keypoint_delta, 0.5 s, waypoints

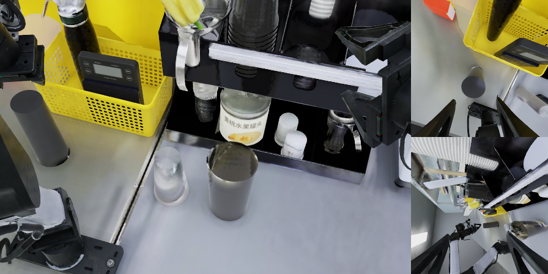R 175 373 376, -46 29 84, 28 94 -18, 91. L -316 541 514, -5 95 30, 99 1 11, 64. Camera 770, 0 81 59, 100 0 0

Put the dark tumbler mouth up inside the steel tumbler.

R500500500499496501501504499 L488546510537506471482510466
